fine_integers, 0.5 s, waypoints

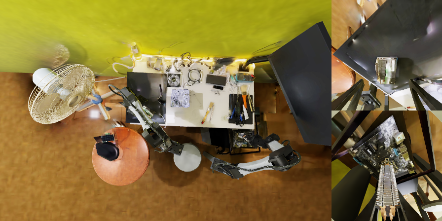R 273 -391 460, 5 19 -98, -99 14 -3, 33. L 178 506 705, -1 -5 -100, 97 -23 0, 92. Camera 124 300 1834, 8 3 -100, 37 -93 1
27257,-39112,46047,-19547,22347,1681,3295,17769,50623,70457,24378,19282,-580,9221

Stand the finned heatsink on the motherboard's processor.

26818,-38782,45255,-19391,22412,2057,0,17762,50606,70449,24389,19279,-559,9312
